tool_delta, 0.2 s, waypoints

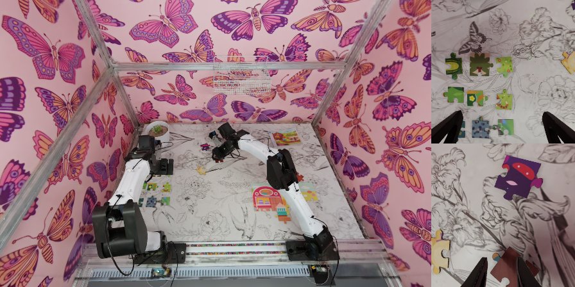R 5 851 607, -47 87 17, 68 24 69, 35. L -250 738 452, -1 91 42, 100 0 2, 92. Camera 879, 0 77 63, 100 0 0

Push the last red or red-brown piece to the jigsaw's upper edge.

R491504508500498501501 L500500500500500500500
